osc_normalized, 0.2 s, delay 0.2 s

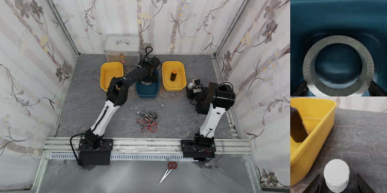R 405 -316 18, 90 22 -39, 24 -97 0, 55. L 451 3 36, 28 3 -96, 1 -100 -3, 94. Camera -193 6 963, 48 1 -88, 1 -100 0

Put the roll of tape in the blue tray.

[-0.001, -0.001, -0.002, 0.000, 0.000, 0.000, -0.16, 0.000, 0.000, 0.000, 0.000, 0.000, 0.000, -0.53]
